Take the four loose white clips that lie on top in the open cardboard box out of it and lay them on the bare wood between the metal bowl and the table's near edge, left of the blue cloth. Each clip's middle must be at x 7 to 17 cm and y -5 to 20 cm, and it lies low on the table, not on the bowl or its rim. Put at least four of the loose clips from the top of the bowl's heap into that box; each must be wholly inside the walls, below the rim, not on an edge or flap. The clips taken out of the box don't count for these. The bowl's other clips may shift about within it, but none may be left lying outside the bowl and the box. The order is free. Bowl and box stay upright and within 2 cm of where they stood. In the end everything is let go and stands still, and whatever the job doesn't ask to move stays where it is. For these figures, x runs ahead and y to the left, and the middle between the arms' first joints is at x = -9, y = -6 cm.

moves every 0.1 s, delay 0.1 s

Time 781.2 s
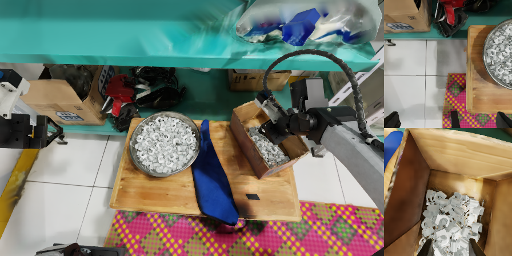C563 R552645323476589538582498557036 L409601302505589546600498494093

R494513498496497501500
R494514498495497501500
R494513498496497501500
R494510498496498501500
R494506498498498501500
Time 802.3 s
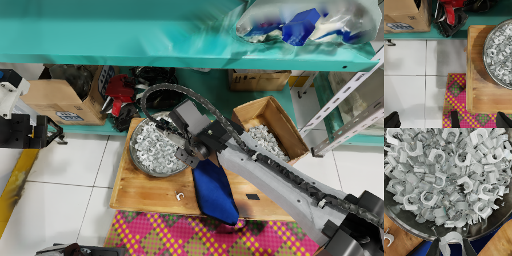C563 R490645305470592526550492586024 L409601302505589546600498494093

R539475514510513507490
R530475514509511507490
R529474514510511507490
R530476513510511507490
R539477513510513506490
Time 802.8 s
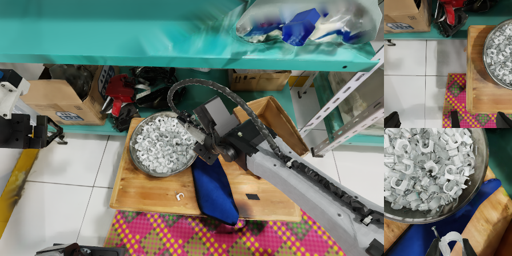C563 R503641308471589535561489579024 L409601302505589546600498494093

R531477513509511506490
R530477514510511506490
R532479514510511506490
R540480514510513506490
R530479513510510506490
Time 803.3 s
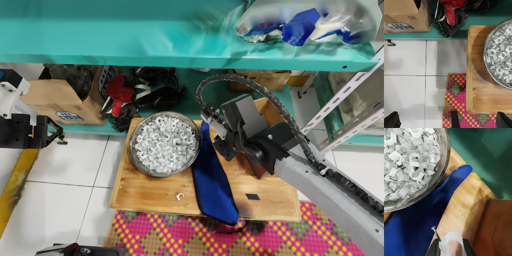C563 R518638312474586544571486569024 L409601302505589546600498494093

R529479514511510506490
R531481515511510506490
R539483517511512506490
R531482515510510505490
R529482515511509505490
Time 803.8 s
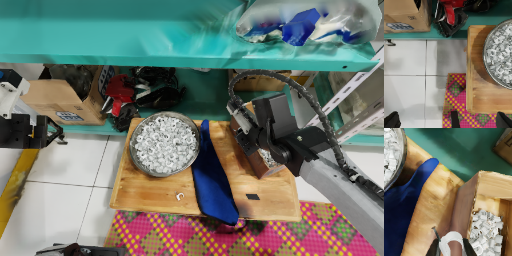C563 R533637316479582553581484556024 L409601302505589546600498494093

R530483516511509505490
R537484518512510505490
R530484516511508505490
R526490515510507505490
R526495515508507504490
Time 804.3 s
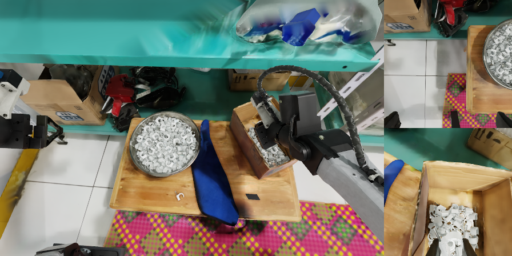C563 R547637321485579560589484543024 L409601302505589546600498494093

R532501517507509504490
R525514515503507502490
R513528511497503502490
R503539506493501501490
R500528504495500501490
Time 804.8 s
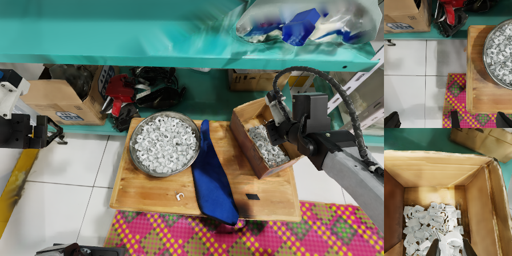C563 R557644325490579560593485535024 L409601302505589546600498494093

R500522504496500501490
R500517505498500501490
R500519505497500501490
R500516505498500501490
R500511505499500501490
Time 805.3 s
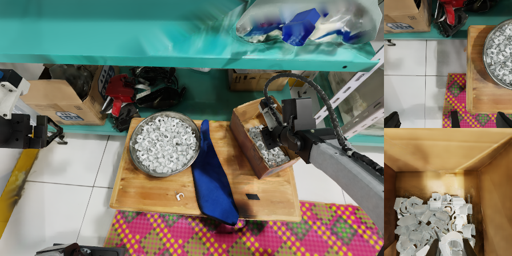C563 R557657324491586550592488537024 L409601302505589546600498494093

R500506506
R500504506501500502490
R500504506
R500505506501500501490
R500505506501500501490
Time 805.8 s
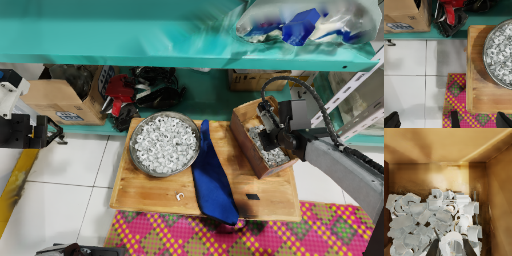C563 R557661324491588547592489537024 L409601302505589546600498494093

R500505506500500501490
R500501506
R500497506
R500496505
R500496505
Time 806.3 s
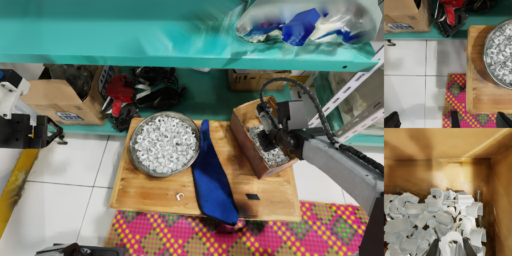C563 R557663324491589545592490537024 L409601302505589546600498494093

R500496505
R500496505
R500496505
R499496505
R499496505
R499497504
R499498502
hold
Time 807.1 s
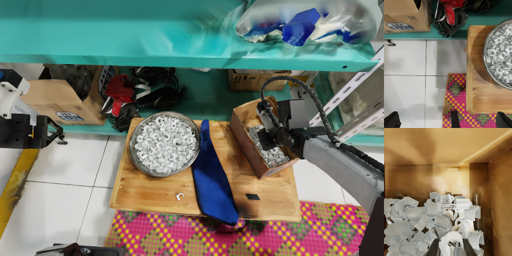C563 R557662326490588547592490537024 L409601302505589546600498494093

hold
hold
R500500500500500500514
R500500500500500500512
R500500500500500500509
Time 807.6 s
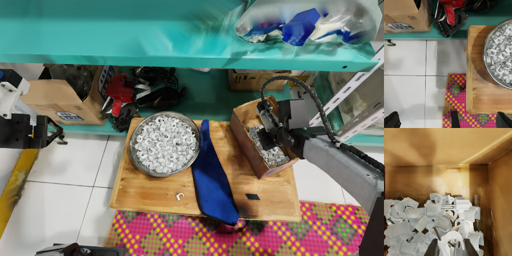C563 R557662326490588547592490537035 L409601302505589546600498494093

hold
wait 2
R500494500502500500500
R500487500504500501500
R500480499500500501500
R500474498496501502500
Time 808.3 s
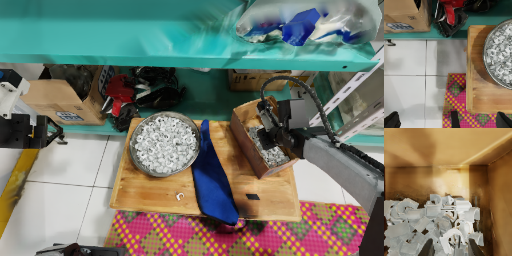C563 R557662326490588547592490537035 L409601302505589546600498494093

R499469495492501502500
R497472489489501502500
R495485477484501502500
R493497468480501503500
R494504470483501502500
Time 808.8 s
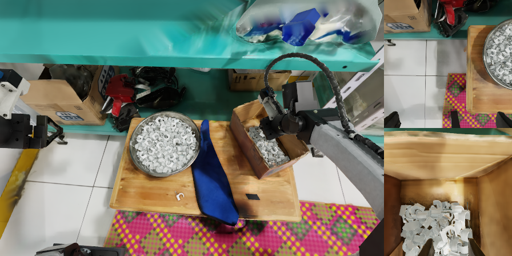C563 R556650328488590543592494538035 L409601302505589546600498494093

R493508471484501502500
R493510473485501502500
R492508477486501502500
R492505482489501502500
R492507484490501501500
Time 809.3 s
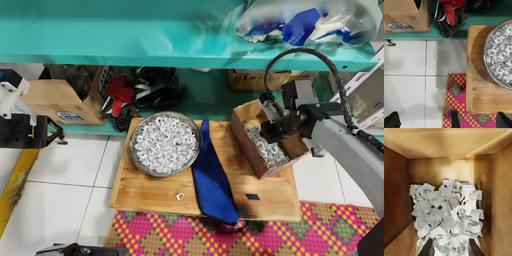C563 R555651321487595530593501537035 L409601302505589546600498494093

R493508484491500501500
R493510485491500501500
R493511485492500501500
R493508487493500500500
R494506489494500500500
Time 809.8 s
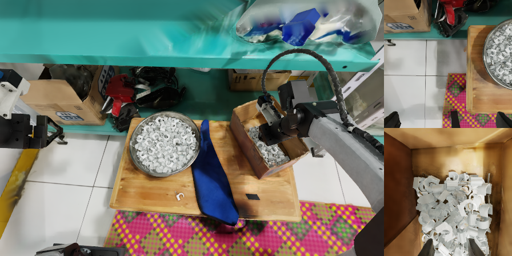C563 R554653319486596524593504537035 L409601302505589546600498494093

R495505489495500500500
R496504490495501500500
R496503491496501500500
R496503491496501500500
R497503493497500500500
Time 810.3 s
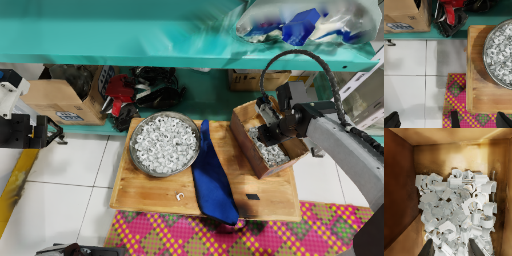C563 R553654318486597522593505537035 L409601302505589546600498494093

R499502494
R500502496
R500502497
R500502498
R500501498
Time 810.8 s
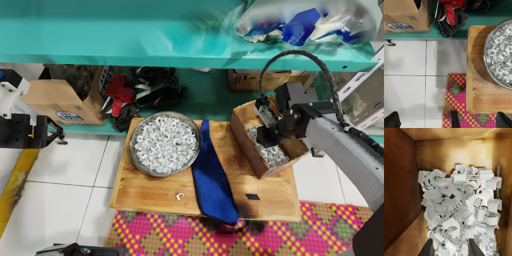C563 R553654317486597520593506536035 L409601302505589546600498494093

R500501498
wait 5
R500506500498500500500
R500512500496500500500
R500516500495500500500
R500518500495500499500
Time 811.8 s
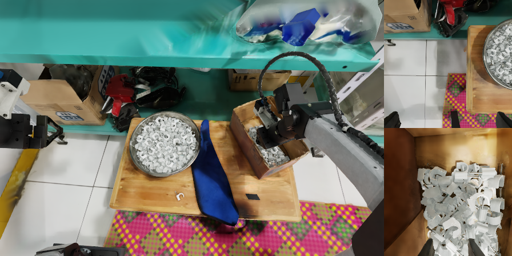C563 R553656316486597518593506536035 L409601302505589546600498494093

R500514501496500499500
R500511502497500500500
R500511502497500500500
R500511503497500500500
R500510503
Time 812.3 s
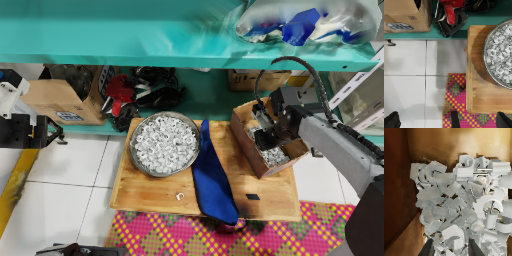C563 R553661315487598513593508536035 L409601302505589546600498494093

R500506504
R500503505
R500502504
R500502504
R500502504
R500502504
R500502504
R501501504
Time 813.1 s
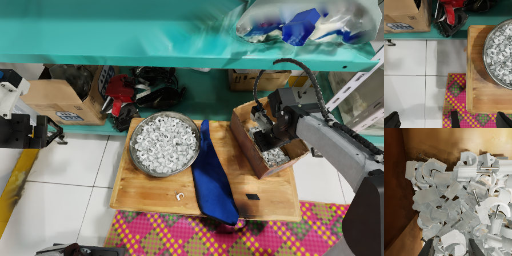C563 R553663315487599511593508536035 L409601302505589546600498494093

R501499504
R501499504
R500499503
R500499502
hold
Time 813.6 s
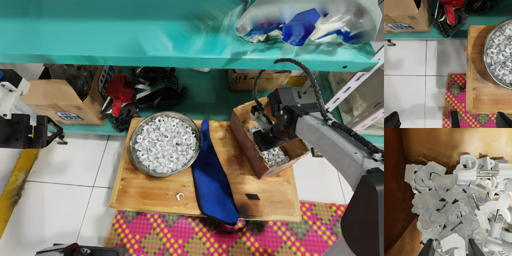C563 R552664316487599511593508536035 L409601302505589546600498494093

hold
hold
R500499500499500499474
R500499500499500499474
R501500499499500499487
R502501497499500499488
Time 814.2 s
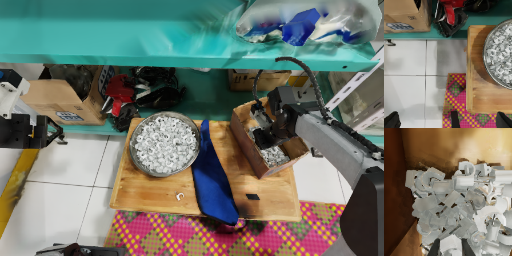C563 R552663317487598512593508536022 L409601302505589546600498494093

R502501497499500499488
R501501497499500499488
R501501497
R502501497
R501501497
R501501498
R501501498
hold
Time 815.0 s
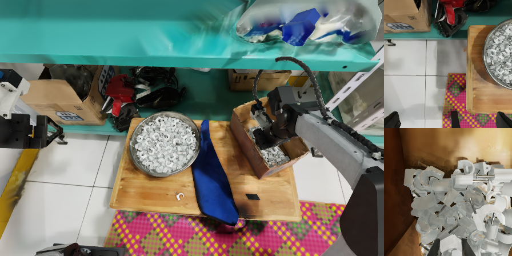C563 R553663317487599512593508536022 L409601302505589546600498494093

R500501498
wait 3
R500488500503500501490
R500477500506500501490
R500459501512500502490
R499442503517500503490
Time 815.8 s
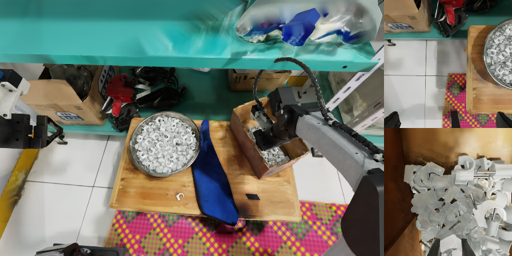C563 R553661316487598513593507536022 L409601302505589546600498494093

R499428505522500503490
R498423505523500503490
R488429497516497503490
R477435491508494502490
R465454487504493501490
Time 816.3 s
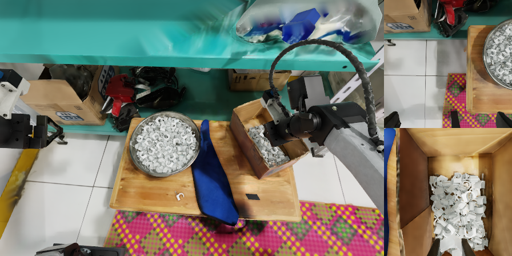C563 R552637315484593533592502538022 L409601302505589546600498494093

R460471482502493501490
R460486476500495501490
R475490484
R475494485501499501490
R473497485501499501490
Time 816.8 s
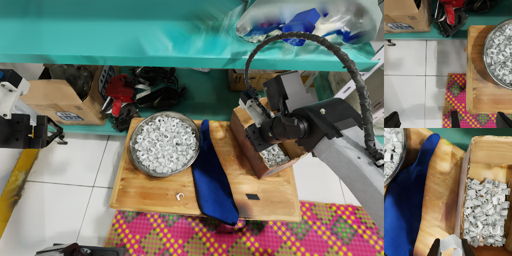C563 R536630308480593531587502549022 L409601302505589546600498494093

R466499482502498501490
R472496487503499502490
R473497489504500502490
R471497492505500503490
R466501490505499503490
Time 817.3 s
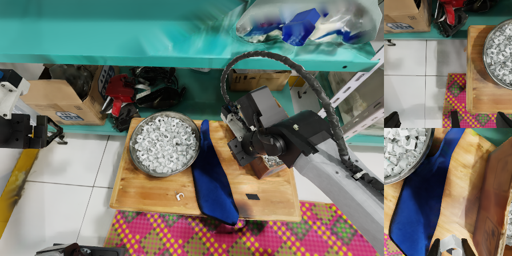C563 R525633300480594527584502553022 L409601302505589546600498494093

R471498494505499504490
R471499495505499504490
R469501494505499504490
R463505491504498503490
R469503494504499503490
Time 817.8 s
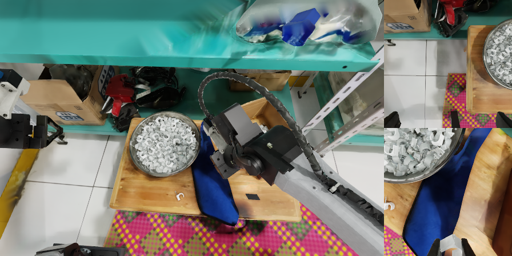C563 R512637292478594525580503560022 L409601302505589546600498494093

R470505496503500503490
R468510495503500503490
R461515490502498502490
R468511493502498502490
R468510495502499503490
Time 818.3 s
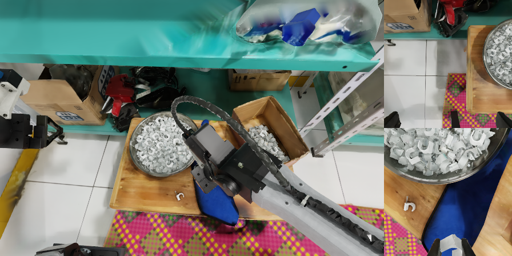C563 R502641286477594524577503564022 L409601302505589546600498494093

R467509495502499503490
R461512492502498503490
R466509493502498503490
R465506495503499504490
R462504496504499505490
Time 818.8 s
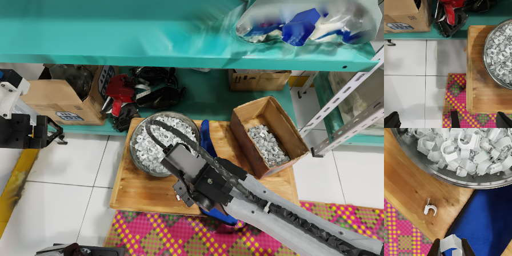C563 R492648280477595520573503568022 L409601302505589546600498494093

R455507492503498505490
R462503496503499505490
R464506498503499505490
R465511499503499504490
R462517497502498503490
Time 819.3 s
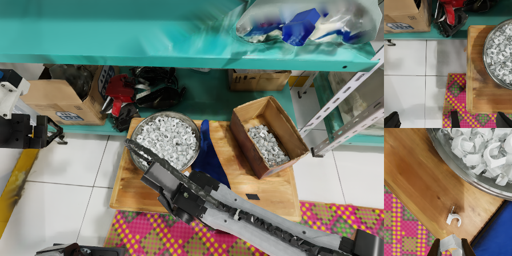C563 R482654274477595518570503572022 L409601302505589546600498494093

R468512497502498503490
R476512502502500502490
R482510506502501502490
R483512507501501501490
R484513506501501500490
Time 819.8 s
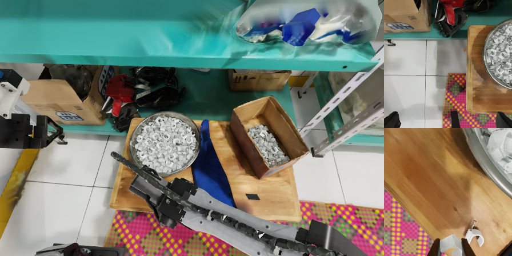C563 R476663271480597516567502574022 L409601302505589546600498494093

R485509505501501501490
R486506505501501501490
R487504505
R487504506
R488505505501501501490
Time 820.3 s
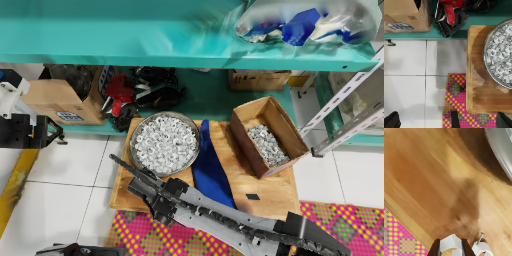C563 R475668271483598514568501574022 L409601302505589546600498494093

R488506505
R489505505
R490502504
R489499504502501502490
R490499504
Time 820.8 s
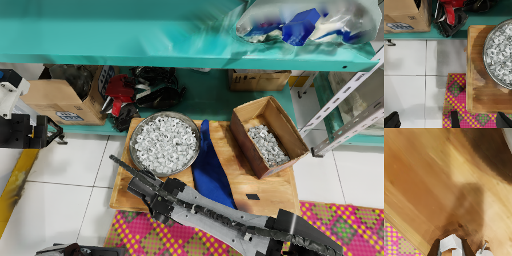C563 R475670271485598513568501574021 L409601302505589546600498494093

R490499504
R490498504502501502490
R491498504
R494498503
R496499502
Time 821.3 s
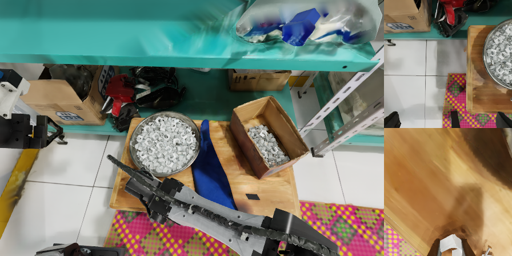C563 R473670272484598514568501573021 L409601302505589546600498494093

R498500501
R499500501
hold
hold
hold
R500500500500500500515
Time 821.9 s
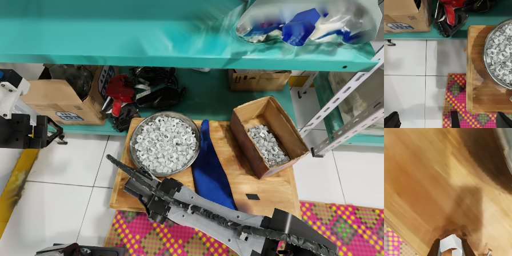C563 R472670272483597515568500573021 L409601302505589546600498494093

R500500500500500500515
R500500500500500500511
hold
hold
hold
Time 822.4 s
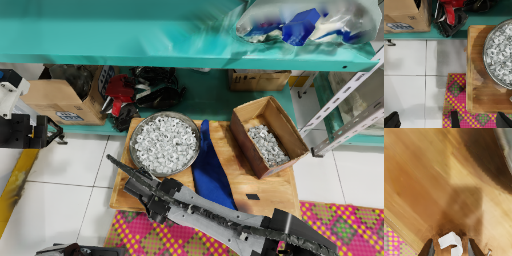C563 R472670272483597515568501573035 L409601302505589546600498494093

R500493500501500502500
R500485500501500503500
R500476500502504505500
R501467500503509506500
R501460502503516506500
R502458504502521505500
R504462508501525503500
R508466510500527502500
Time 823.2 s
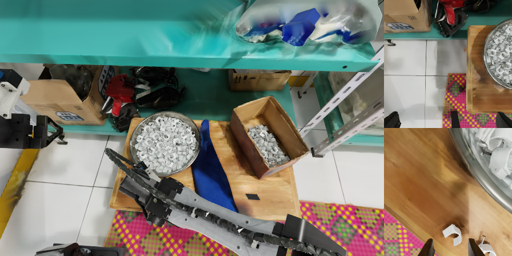C563 R470662274481596520578503563035 L409601302505589546600498494093

R512472513499528501500
R514478515499528500500
R515484518498528499500
R516491521498529498500
R519497523497530496500
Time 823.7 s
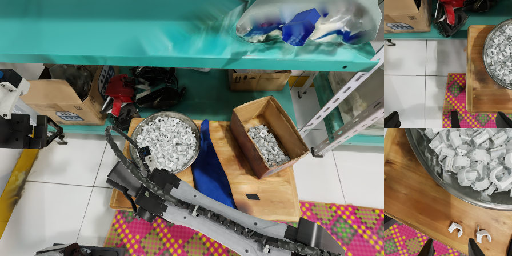C563 R469651279482595526593507536035 L409601302505589546600498494093

R520498523497530496500
R519496522497529497500
R519494521498529497500
R519495523499524497500
R520497522499518497500
